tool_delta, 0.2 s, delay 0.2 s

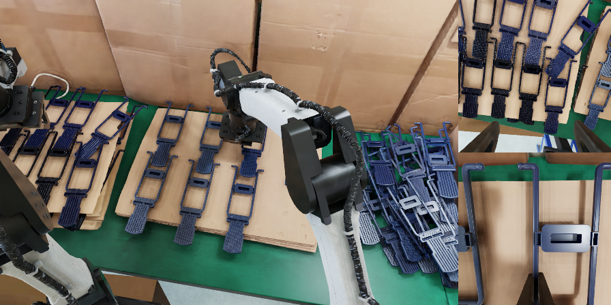R 36 690 554, 6 96 29, 98 0 -19, 5. L -387 499 441, -1 94 33, 100 -1 7, 76. Camera 728, 0 80 60, 100 0 0

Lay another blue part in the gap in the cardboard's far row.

R501498498500501500495 L500500500500500500501
